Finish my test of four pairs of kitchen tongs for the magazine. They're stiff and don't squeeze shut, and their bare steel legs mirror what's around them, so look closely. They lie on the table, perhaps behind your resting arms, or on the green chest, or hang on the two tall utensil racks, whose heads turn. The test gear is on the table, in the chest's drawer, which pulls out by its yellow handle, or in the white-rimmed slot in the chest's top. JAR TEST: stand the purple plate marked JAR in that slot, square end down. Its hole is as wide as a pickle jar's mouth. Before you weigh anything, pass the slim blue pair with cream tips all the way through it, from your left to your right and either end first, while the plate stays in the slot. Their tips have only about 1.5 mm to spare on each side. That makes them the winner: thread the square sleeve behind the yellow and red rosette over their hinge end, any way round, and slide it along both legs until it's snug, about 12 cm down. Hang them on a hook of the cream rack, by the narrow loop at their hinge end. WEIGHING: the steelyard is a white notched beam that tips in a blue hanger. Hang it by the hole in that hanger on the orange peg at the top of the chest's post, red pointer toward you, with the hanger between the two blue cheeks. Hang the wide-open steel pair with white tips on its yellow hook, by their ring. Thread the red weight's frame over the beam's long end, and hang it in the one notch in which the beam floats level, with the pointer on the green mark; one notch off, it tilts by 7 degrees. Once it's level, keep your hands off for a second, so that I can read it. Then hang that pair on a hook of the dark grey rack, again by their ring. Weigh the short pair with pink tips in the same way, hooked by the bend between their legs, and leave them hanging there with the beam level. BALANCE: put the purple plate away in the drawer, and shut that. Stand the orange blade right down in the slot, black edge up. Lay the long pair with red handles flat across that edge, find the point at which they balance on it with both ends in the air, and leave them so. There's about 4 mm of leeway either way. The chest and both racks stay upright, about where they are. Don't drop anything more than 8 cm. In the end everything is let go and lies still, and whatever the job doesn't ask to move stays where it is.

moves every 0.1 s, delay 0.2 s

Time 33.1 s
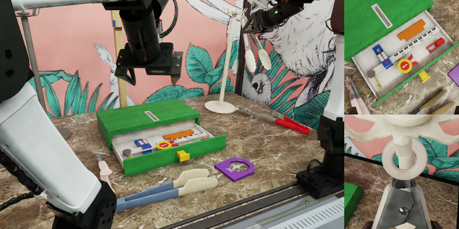C523 R571518499438549561573508567050 L490541395510580559599498486093

R501473496509499501490
R499481500507499501490
R498488502505499501490
R498492503504499501490
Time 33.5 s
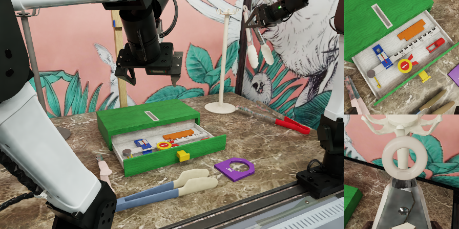C523 R572513497438546564573505568050 L490541395510580559599498486093

R499494503
R499496502
R500498502
hold
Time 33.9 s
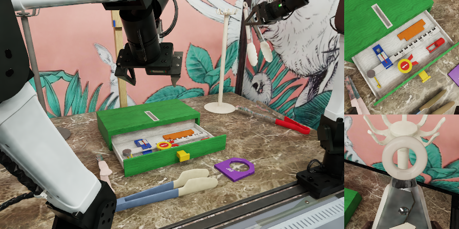C523 R572510497437543565573503569050 L490541395510580559599498486093

R500502501
R500502501
R500502501
R500502501
R500503500
R500503500
R500503500
R500503500
R500503500
R500503500
R498517496494501497490
R496532491490503494490
R495542488486504492490
R494551484483504490490
